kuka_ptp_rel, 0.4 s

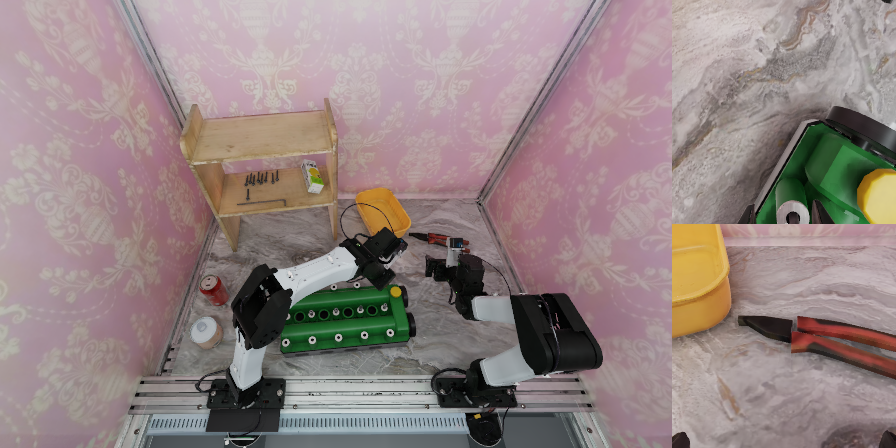R joints 3 87 22 39 1 2, 380 -289 89, 90 3 -44, 2 -100 -2, 95. L joints -52 112 91 -42 0 0, 292 -74 130, 28 -37 -89, -79 -61 0, 29. Camera -122 66 885, 63 0 -77, 0 -100 0

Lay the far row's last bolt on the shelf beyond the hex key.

L: PTP_REL {A1 -0.10, A2 -0.06, A3 -0.18, A4 0.22, A5 -0.16, A6 -0.05}
L: GRIP(29.6)
